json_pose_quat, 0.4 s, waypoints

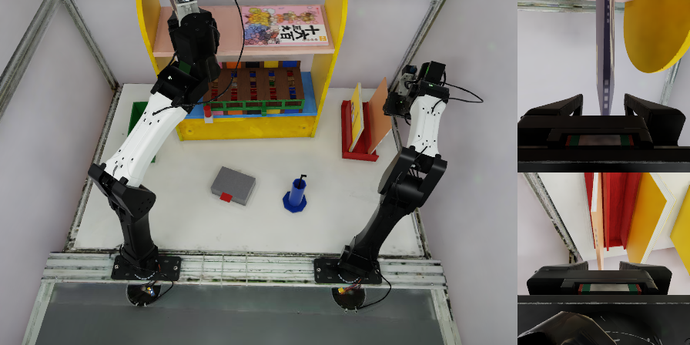R 473 -456 211, 58 1 -82, 13 99 10, 39. L 465 145 528, 94 34 4, -34 94 -2, 50. Camera -198 -24 969, 49 -1 -87, 1 -100 1
{"right": {"position": [0.473, -0.456, 0.211], "rotation": [0.301, 0.076, 0.950, 0.030], "gripper": 0.039}, "left": {"position": [0.465, 0.145, 0.528], "rotation": [0.711, -0.126, 0.681, 0.117], "gripper": 0.050}}

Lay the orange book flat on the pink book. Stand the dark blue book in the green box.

{"right": {"position": [0.478, -0.458, 0.209], "rotation": [0.304, 0.069, 0.950, 0.029], "gripper": 0.038}, "left": {"position": [0.468, 0.145, 0.527], "rotation": [0.709, -0.116, 0.685, 0.123]}}
